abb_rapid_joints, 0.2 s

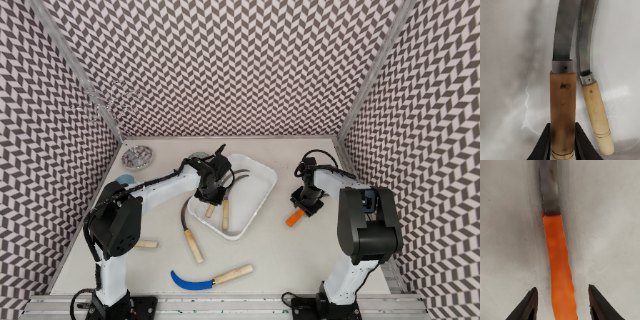R joints 2 106 68 -51 0 53, 322 -293 34, -1 0 -100, -77 -63 1, 47. L joints -38 119 92 -54 -4 -19, 349 52 64, 15 -4 -99, -31 -95 -1, 23. Camera -41 -58 798, 63 1 -78, 0 -100 -1
T_ROB_R: MoveAbsJ [1.9,106.3,67.6,-51.2,-0.4,52.9], vmax, fine, tool0;
T_ROB_R: g_MoveTo 47.0;
T_ROB_L: MoveAbsJ [-37.6,119.1,92.4,-54.4,-3.9,-19.3], vmax, fine, tool0;
T_ROB_L: g_MoveTo 22.8;

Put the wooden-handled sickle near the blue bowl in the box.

T_ROB_R: MoveAbsJ [1.9,107.2,66.2,-48.1,-0.3,52.2], vmax, fine, tool0;
T_ROB_R: g_MoveTo 47.7;
T_ROB_L: MoveAbsJ [-37.6,120.9,90.8,-51.2,-3.9,-19.3], vmax, fine, tool0;
T_ROB_L: g_MoveTo 0.0;
